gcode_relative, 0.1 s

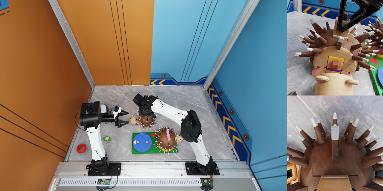R 346 40 118, 35 1 -94, 5 -100 0, 31. L 333 186 77, 9 -99 -10, -98 -11 17, 90. Camera -124 56 884, 65 0 -76, 0 -100 -1

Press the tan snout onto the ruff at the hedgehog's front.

T1 G91 G1 X0.0 Y0.0 Z0.0 A0.0 B0.0 C0.0 S0.0
T2 G91 G1 X-1.0 Y2.4 Z-3.1 A0.4 B-1.3 C0.3 S90.3
